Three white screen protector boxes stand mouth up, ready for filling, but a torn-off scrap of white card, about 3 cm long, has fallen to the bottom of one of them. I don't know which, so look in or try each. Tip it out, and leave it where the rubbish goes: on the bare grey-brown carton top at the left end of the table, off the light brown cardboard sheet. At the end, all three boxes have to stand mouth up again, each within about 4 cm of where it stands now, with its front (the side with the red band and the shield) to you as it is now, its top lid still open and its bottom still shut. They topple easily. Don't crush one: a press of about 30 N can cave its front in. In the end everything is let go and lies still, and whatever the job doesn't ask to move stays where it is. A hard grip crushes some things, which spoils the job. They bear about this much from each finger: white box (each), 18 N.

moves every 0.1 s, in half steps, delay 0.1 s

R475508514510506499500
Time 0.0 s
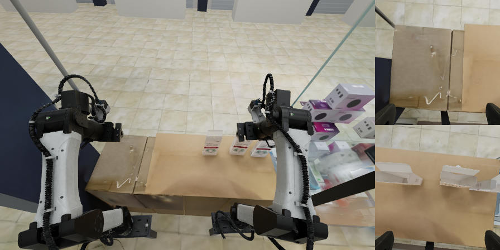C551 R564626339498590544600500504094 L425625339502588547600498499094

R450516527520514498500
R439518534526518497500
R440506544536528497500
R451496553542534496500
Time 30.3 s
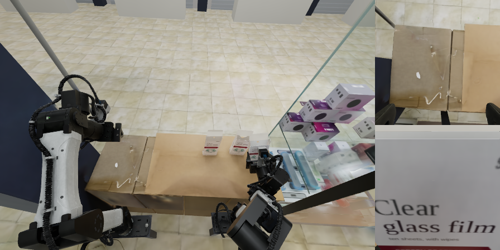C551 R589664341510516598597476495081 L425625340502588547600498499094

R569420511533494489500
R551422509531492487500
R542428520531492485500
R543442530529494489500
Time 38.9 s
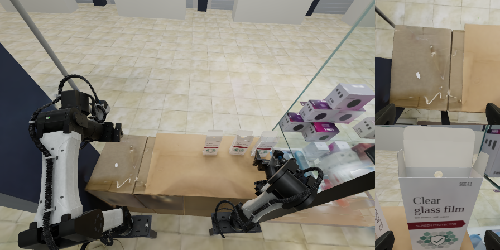C551 R604671345515511598599495485094 L425625340502588547600498499094

hold
hold
hold
hold
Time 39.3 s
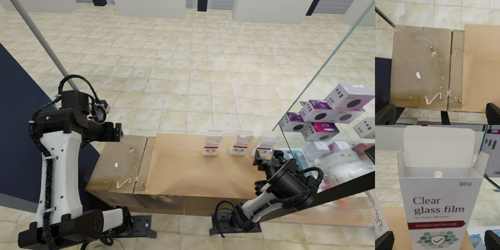C551 R604671345515511598599495485094 L425625340502588547600498499094

hold
hold
hold
hold
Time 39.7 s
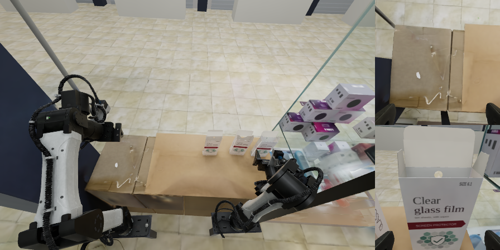C551 R604671345515511598599495485094 L425625340502588547600498499094

done
